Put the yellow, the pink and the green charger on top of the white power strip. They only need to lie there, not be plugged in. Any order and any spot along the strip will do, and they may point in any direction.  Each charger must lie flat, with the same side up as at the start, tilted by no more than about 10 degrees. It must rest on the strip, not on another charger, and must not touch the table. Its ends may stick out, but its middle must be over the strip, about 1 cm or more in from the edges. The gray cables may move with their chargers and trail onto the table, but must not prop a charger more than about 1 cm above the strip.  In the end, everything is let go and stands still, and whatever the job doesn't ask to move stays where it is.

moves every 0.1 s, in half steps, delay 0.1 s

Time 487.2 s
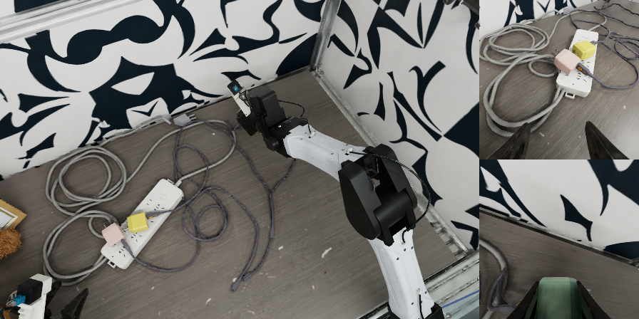C562 R503680388472555579577463553041 L410677266524552582596498473065

hold
hold
hold
R500488487495498506490
R502474478490496513490
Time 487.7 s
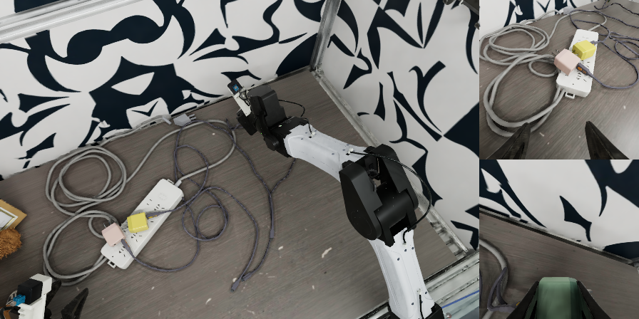C562 R503680387472555578576463553041 L410677266524552582596498473065

R503452457482492526490
R502432446476490540490
R499436433474488540490
R491448424474488536490
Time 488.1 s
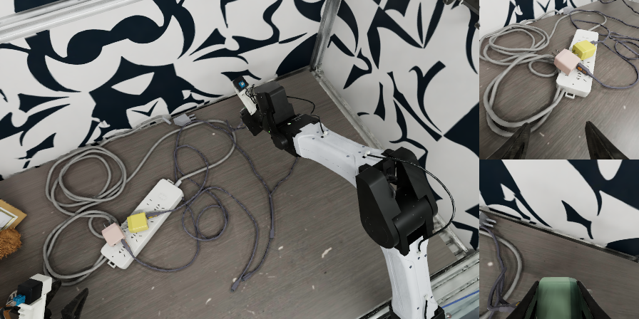C562 R505669380463557574578477558041 L410677266524552582596498473065

R485476432479488527490
R476502423479488517490
R473512418483488509490
R464512406485488506490
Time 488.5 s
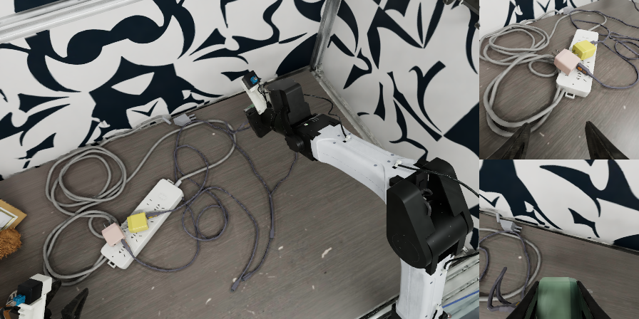C562 R505664370455558568578488561041 L410677266524552582596498473065

R462504425489488507490
R463496428492490507490
R468498427492492504490
R470504413490490503490
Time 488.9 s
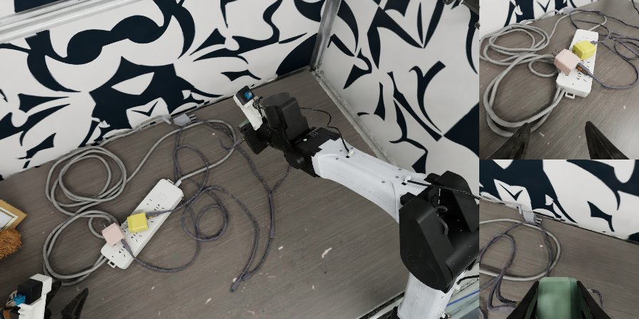C562 R501664359451560564575491566041 L410677266524552582596498473065

R470502431492492504490
R472502432492494504490
R473506431492494501490
R470510415490494500490
